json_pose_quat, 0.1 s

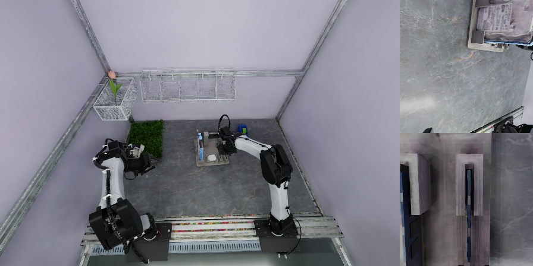R 432 -109 30, 32 2 -95, 8 -100 1, 16. L 260 282 202, 36 -65 -67, 19 -65 73, 51. Camera -110 73 889, 63 -2 -77, -3 -100 0
{"right": {"position": [0.432, -0.109, 0.030], "rotation": [0.004, -0.985, -0.041, -0.165], "gripper": 0.016}, "left": {"position": [0.260, 0.282, 0.202], "rotation": [0.385, 0.899, 0.161, 0.132], "gripper": 0.051}}

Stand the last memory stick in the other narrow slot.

{"right": {"position": [0.423, -0.108, 0.083], "rotation": [0.005, -0.984, -0.041, -0.172], "gripper": 0.050}, "left": {"gripper": 0.052}}
